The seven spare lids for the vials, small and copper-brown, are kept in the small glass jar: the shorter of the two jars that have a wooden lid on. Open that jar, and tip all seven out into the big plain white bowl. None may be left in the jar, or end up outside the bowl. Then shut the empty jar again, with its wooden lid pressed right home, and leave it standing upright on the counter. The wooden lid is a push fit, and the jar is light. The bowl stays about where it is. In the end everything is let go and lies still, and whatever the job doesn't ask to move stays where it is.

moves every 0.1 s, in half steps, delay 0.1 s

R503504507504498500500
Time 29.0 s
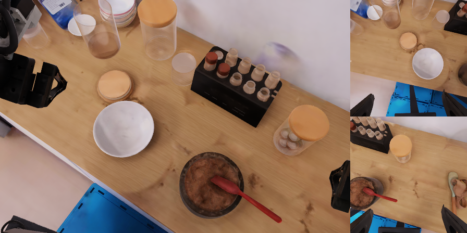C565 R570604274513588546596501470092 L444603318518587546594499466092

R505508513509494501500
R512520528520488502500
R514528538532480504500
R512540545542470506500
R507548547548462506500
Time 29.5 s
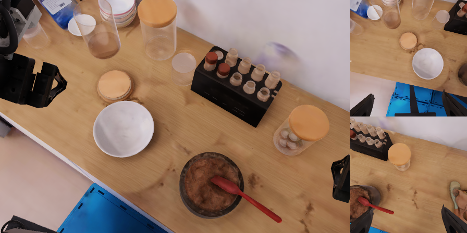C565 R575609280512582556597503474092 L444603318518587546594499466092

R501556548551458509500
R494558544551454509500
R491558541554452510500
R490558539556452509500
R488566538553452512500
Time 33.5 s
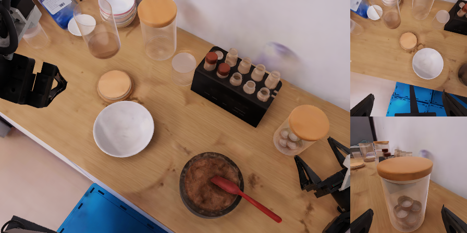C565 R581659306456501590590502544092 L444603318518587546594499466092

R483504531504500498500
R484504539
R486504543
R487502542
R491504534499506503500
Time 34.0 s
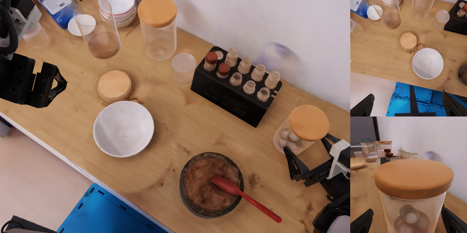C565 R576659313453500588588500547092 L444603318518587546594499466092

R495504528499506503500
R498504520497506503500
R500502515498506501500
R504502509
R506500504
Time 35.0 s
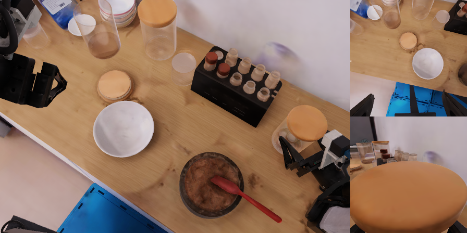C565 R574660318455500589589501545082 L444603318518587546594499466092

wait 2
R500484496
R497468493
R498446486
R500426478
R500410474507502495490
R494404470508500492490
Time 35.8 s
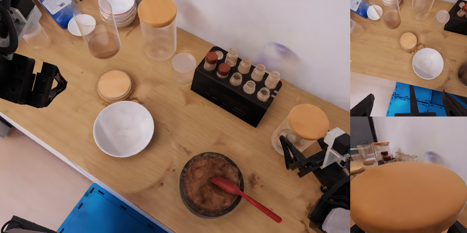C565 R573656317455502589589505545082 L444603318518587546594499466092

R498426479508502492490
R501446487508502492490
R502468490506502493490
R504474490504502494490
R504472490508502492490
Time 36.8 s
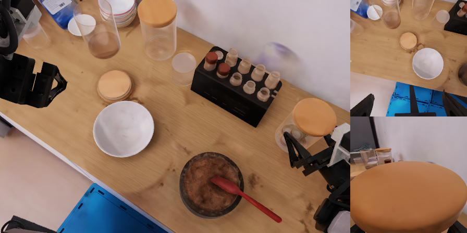C565 R572648316455501589589504545082 L444603318518587546594499466092

R502472490508502492490
R502472490506502493490
R502472490506502493490
R502470490508502492490
R502470490508502492490
R502470490508502492490
R502470490508502492490
R502470490508502492490
R502470490508502492490
R502470490508502492490
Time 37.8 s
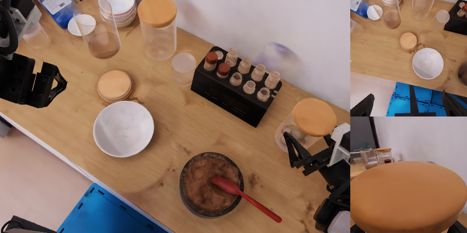C565 R572648316455501589589504545082 L444603318518587546594499466092

R502474490506502493490
R503484492504502494490
R505494496
R505502496
R505502496
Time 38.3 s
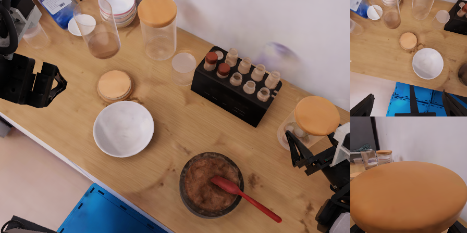C565 R572644315455500589589500545082 L444603318518587546594499466092

R505502496
R505502496
R492494492498500501490
R480486489
R449466493
R419452499
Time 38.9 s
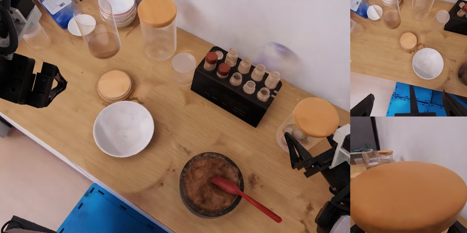C565 R570643314456501590590501544082 L444603318518587546594499466092

R384444512502502499490
R366446522502508499490
R363458530499516503490
R370466535499524503490
R373464545502530504490
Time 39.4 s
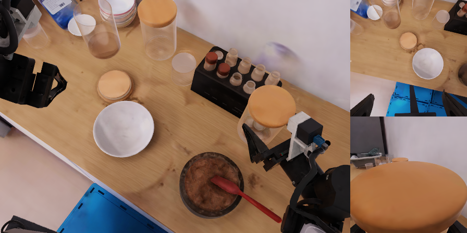C565 R542632315453501588588500547082 L444603318518587546594499466092

R378460551504534505490
R382478554502536504490
R383488558500538504490
R380486561502538504490 L499498503
R379498562500538504490 L497494508500498500500
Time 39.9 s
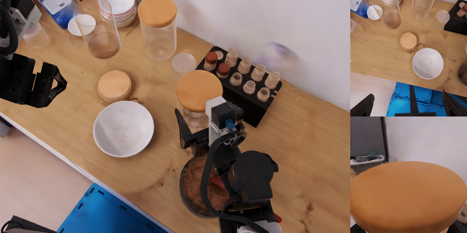C565 R508628321460501592592499540082 L444603318518587546594499466092

R376508557497538503490 L493488518500494500500
R375512555500536504490 L488480529503490501500
R372514552500536504490 L479476543503484501500
R371520548500534504490 L472474553502480499500
R369528544500532504490 L464486565496476502500
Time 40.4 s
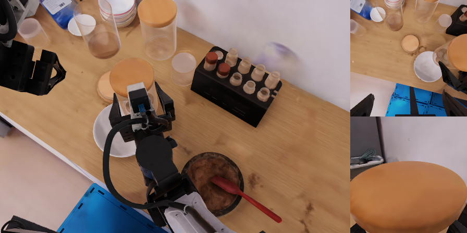C565 R477631330473502596596499527082 L443601323516587546595499470092

R367534541502530506490 L462498568494474500500
R368544538500530506490 L461514566488474503500
R367554534500528504490 L460526560486474502500
R374560529500526504490 L463536550484476503500
R380562524500526506490 L464544543482478503500
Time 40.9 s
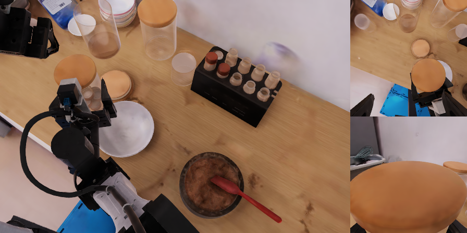C565 R447640337486502599599499514082 L436604337508591540599498485092

R397566519502522506490 L469550535480480504500
R409570515502518506490 L471554530478482505500
R430572508500512504490 L474560522477482503500
R445574504500508504490 L474562515477484503500
R463564500502506506490 L477566507476486504500
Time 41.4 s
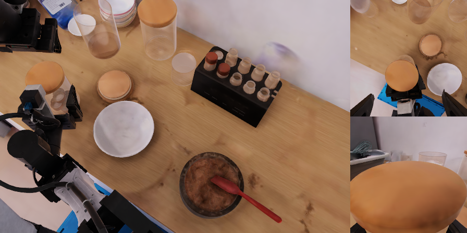C565 R427653342495501600600499505082 L432616343503597525600498496092

R473556498502504506490 L478574499473488503500
R482544494 L483580490471490504500
R486532493 L483582485471492504500
R485526491 L487572486476494504500
R485534491501500502490 L488564488479494502500
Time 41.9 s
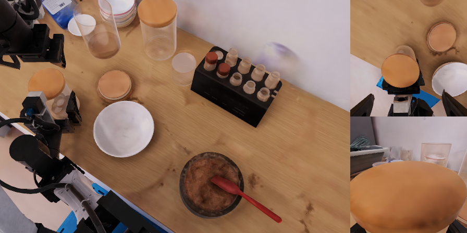C565 R425660343497501600600500503082 L430629342501600508600499501092

R488556488496500495490 L489554489486496502500
R492578486492500490490 L491548493487496501500
R495606483487500486490 L491536495492496501500
R500634478483500479490 L492528497494498502500
R500632478483500479490 L492520497
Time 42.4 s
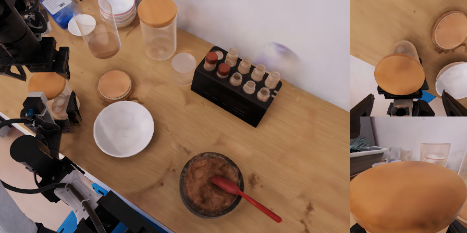C565 R425660343498500600600501502082 L429637340500600500600500502092

R498632479483498479490 L493514499
R498630479485498480490 L494510500
R498630479485498480490 L494510500
R498632479483498479490 L494510500
R498632479483498479490 L494510500
R498630479483498479490 L494510500
R498630479485498480490 L493510499
R498630479485498480490 L495508498
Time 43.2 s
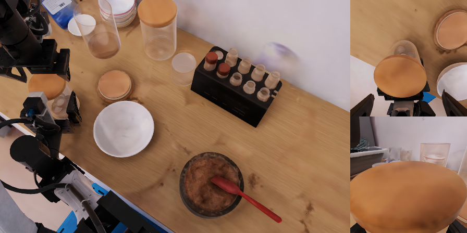C565 R425660343498500600600501502082 L429639340500600500600500502092

R498632479483498479490 L497506499
R498632479483498479490
R498630479483498479490
R498630479485498480490
R498628479485498480490
R498632479483498479490
R498632479483498479490
R498630479483498479490
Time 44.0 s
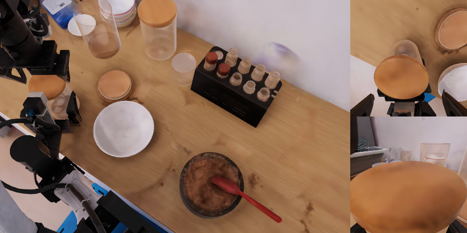C565 R425660343498500600600501502082 L428640340499600499600501503092

R498630479483498481490
R498630479485498480490
R498630479483498481490 L493494509504500500500
R498632479483498479490 L488490518508500499500
R498630479483498479490 L484504513506500500500
R498630479483498481490 L485520506502500499500
R498630479483498481490 L493528499
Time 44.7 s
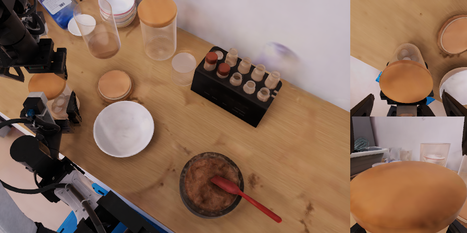C565 R425660343498500600600501502082 L426641342499600501600501505092

R498630479483498481490 L497528497
R498630479483498481490 L500522500
R498630479483498481490 L499520498
R498630479485498480490 L501516497497504499500
R498628479483498481490 L501510497
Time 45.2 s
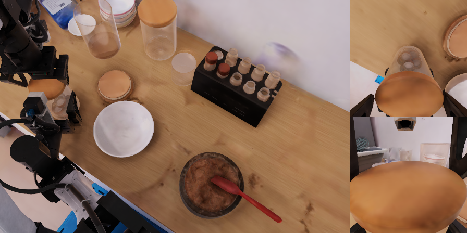C565 R425660343498500600600501502082 L425647342499600500600501506092

R498632479483498479490 L502506499
R498630479483498479490 L502506499
R498630479483498481490
R499630481483498481490
R498628479483498481490 L502500499500504500460
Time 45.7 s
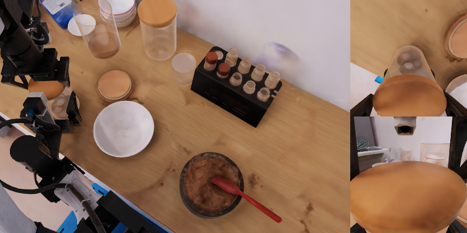C565 R425660343498500600600501502082 L425648341499600499600501506092

R498630479483498481490 L502500499500504500460
R500630480483500481490 L500500500500502500460
R500630480483500481490 L500500500500502500460
R500630480483500481490 L500500500500502500460
R500628480483500481490
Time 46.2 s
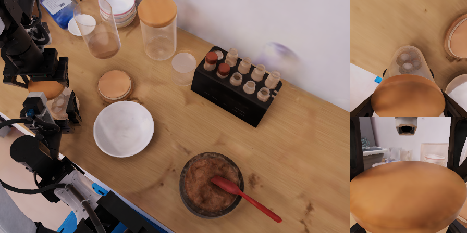C565 R425660343498500600600501502082 L425648341500600499600500505086

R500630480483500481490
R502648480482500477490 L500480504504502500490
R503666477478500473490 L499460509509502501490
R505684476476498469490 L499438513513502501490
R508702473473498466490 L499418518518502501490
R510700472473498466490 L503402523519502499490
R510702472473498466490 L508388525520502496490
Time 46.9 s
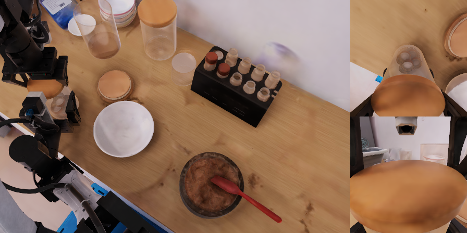C565 R424660343499500600600501501082 L425646342500600498600501505086

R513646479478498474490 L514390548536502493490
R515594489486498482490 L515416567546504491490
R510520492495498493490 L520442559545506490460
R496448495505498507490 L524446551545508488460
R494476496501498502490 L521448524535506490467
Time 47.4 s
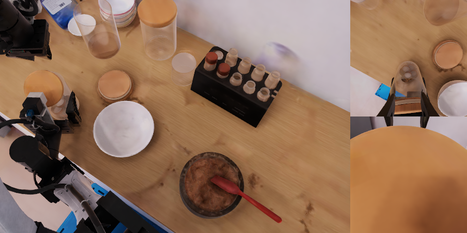C565 R425660343498500600600501502082 L425634353500598520600499503022

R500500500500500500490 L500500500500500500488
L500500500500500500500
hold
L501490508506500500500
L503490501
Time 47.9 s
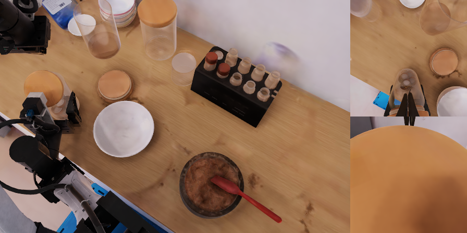C565 R425660342498500600600500502082 L426633356502597526600498502000

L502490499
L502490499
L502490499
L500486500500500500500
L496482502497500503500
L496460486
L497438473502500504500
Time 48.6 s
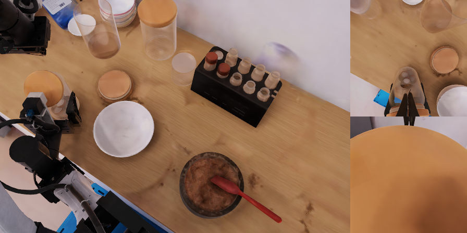C565 R425660342498500600600500502082 L426633355501597522600498502000

L499444457497500503500
L500456448497502503500
L502466449497502503500
L503472446500502504500
L503488460500502504500
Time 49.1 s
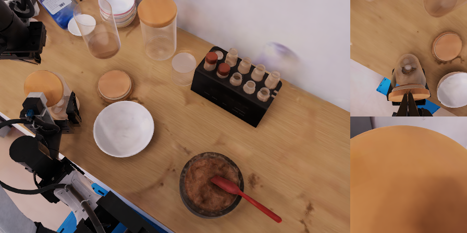C565 R425660342498500600600500502082 L425631346500599513600500503000

L504500472500502504500
L505512491499502503500
L504518500496502502500
L505508513501502502500
L505506522503502501500
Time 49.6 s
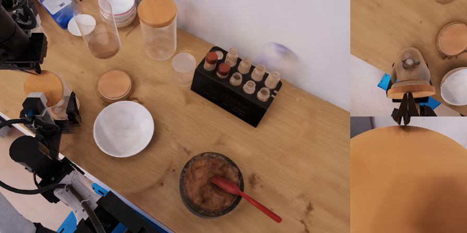C565 R425660342498500600600500502082 L425635343498600509600501503000

L504508524
L505506526502502499500
L507504527
L507504527503502501500
L506504526
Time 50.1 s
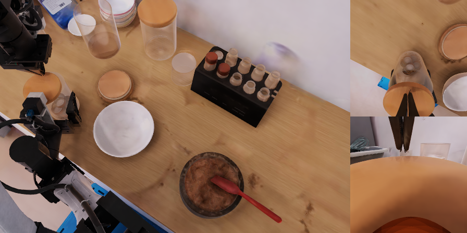C565 R425660342498500600600500502082 L424640346498600506600502503000

L506502526504502500500
L507496517504502498500
L510496509
L511494506
L511494506
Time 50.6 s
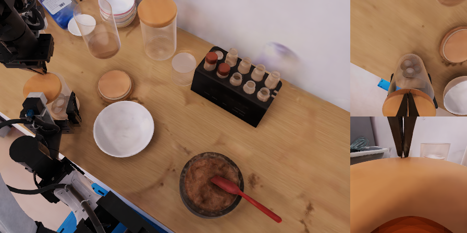C565 R425660342498500600600500502082 L424642347498600506600502503000

L511494506
L509494507
L509494507
L509494507
L509494507
L509494507
L509494507
L507496506
L503496503
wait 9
L501488497
L502480495
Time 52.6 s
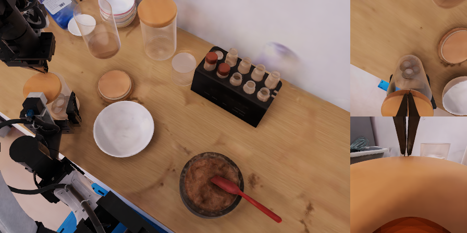C565 R425660342498500600600500502082 L425641348498600507600502502000

L503464486500500500540
L501454476502500499540
L495464467497498499540
L490474456495496498540
L491474454497498499540
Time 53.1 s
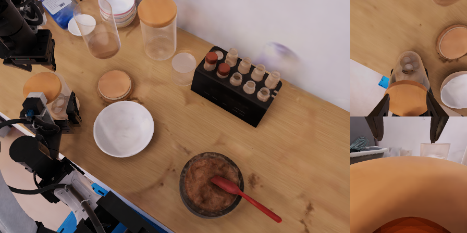C565 R425660342498500600600500502082 L425637346498600504600502502058

L492476451499500498524
L492486451497498499508
L492498456
L496504471
L500506485499500498500
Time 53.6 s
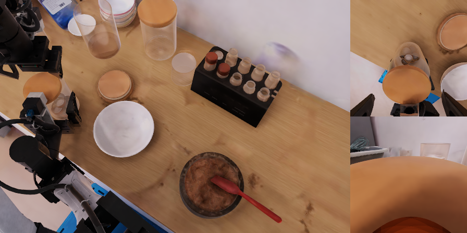C565 R425660342498500600600500502082 L426636340498600503600502502091

L499500487
L498498486
L500498485
L500498485
L499498483
L497498484
L497496484
L500496485
L500496485
L498496486
L498496486
L498496486
L500496485
L500496485
L498496486
L498496486
L498496486
L500496485
L498496486
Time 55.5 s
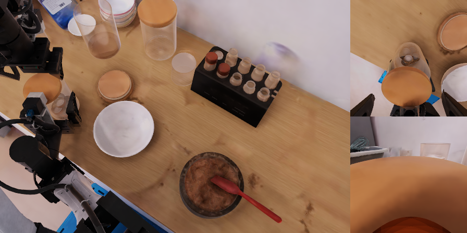C565 R425660342498500600600500502082 L426637340498600503600502502091

L499494487
L499494487
L499494487
L499494487
L499492487
L499492487
L498492490
L499496492
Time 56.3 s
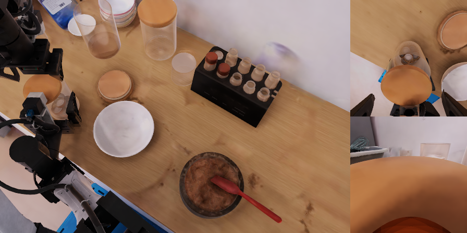C565 R425660342498500600600500502082 L426637340499600503600501502091

L499496492
L498496494
L498496494
L498496494
L497498493
L494502492497500499500
L492510492
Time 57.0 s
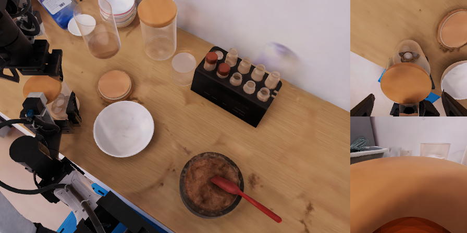C565 R425660342498500600600500502082 L426637339499600502600501501091

L492518492494500500500
L495526493
L495528498
L495530498496500500500
L497526497
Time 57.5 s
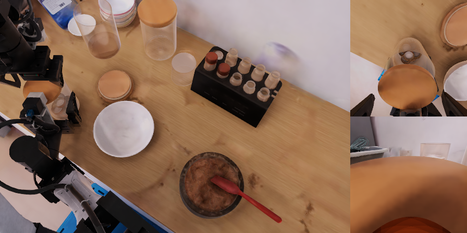C565 R425660342498500600600500502082 L425641337499600500600501501091

L497522499
L497520499
L498512501
L498508501
L500502504
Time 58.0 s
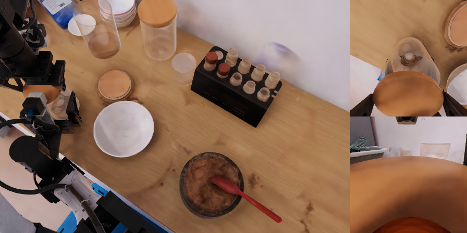C565 R425660342498500600600500502082 L425644337499600499600501501091

L501500508503498501500
L501498508
L501498508
L500498506
L500498506
L500498506
L500498506
L500498506
L500498506
L500498506
L500498506
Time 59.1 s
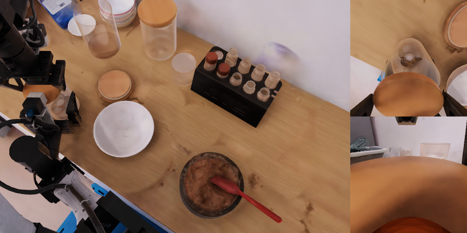C565 R425660342498500600600500502082 L425645337499600499600501501091

L500498504
L500498504
L500498504
L500500504
L500500504
L500498504
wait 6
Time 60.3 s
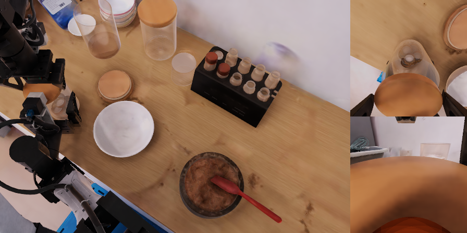C565 R425660342498500600600501502082 L425644338499600500600501502091

hold
L499504498
L499504498
L500508494497500499500
L500514489495500498500
L500514489493500499500
L502514488
L502514490496502500460
L501514491496502500460
L500514489494500500460
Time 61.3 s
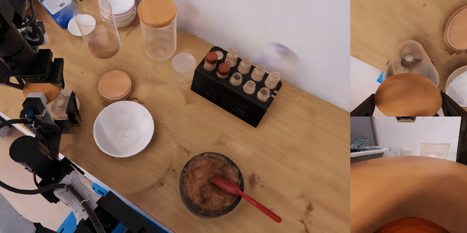C565 R425660342498500600600501502082 L425644338499600501600501502086

L500514489494500500460
L500514489494500500460
L500514489
L500514489
L502502495
L503488501496500500490
L506468524510502498490
L508448544524502496490
